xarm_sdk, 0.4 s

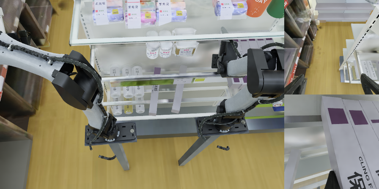R 319 -308 294, 67 -34 -66, -26 -94 22, 0. L 267 508 576, 84 1 -54, 1 -100 0, 93. Camera -256 122 1132, 44 -4 -90, -8 -100 0
right.set_servo_cartesian([318.9, -308.2, 294.4, 161.2, -46.2, -1.6])
right.set_gripper_position(0)
left.set_servo_cartesian([266.8, 508.2, 575.5, 179.8, -57.2, 0.5])
left.set_gripper_position(850)

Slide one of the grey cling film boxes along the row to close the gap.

right.set_servo_cartesian([285.0, -281.7, 314.2, 160.6, -47.3, -1.1])
left.set_servo_cartesian([266.8, 508.2, 575.6, 179.8, -57.2, 0.5])
